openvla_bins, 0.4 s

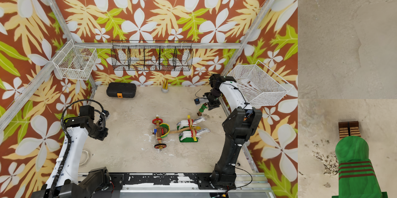R 414 46 823, 7 58 81, -12 -80 59, 60. L -262 203 682, 9 42 90, 94 27 -22, 32. Camera 799, 0 -63 -78

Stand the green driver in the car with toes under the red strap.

128 128 128 128 128 128 165 128 128 128 128 128 128 87
